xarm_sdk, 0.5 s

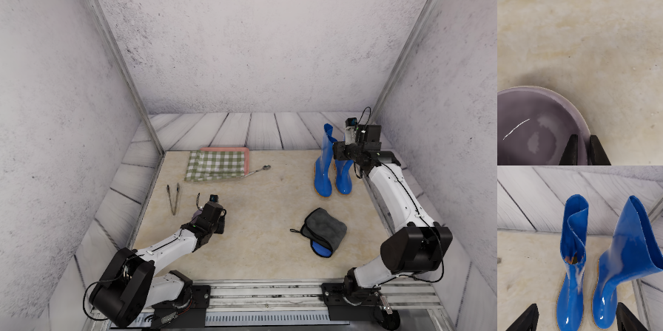R 456 -318 313, 83 -6 -56, 0 -99 10, 68. L 280 204 59, 65 -6 -76, -11 -99 -2, 8. Camera -149 63 886, 67 0 -75, -1 -100 0
right.set_servo_cartesian([455.8, -318.2, 312.8, 169.4, -55.6, 8.7])
right.set_gripper_position(605)
left.set_servo_cartesian([279.8, 203.7, 59.2, -178.2, -40.9, -7.6])
left.set_gripper_position(75)

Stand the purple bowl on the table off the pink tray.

right.set_servo_cartesian([455.8, -318.2, 313.0, 169.4, -55.6, 8.7])
left.set_servo_cartesian([287.1, 200.6, 60.2, -179.3, -43.3, -6.6])
left.set_gripper_position(0)
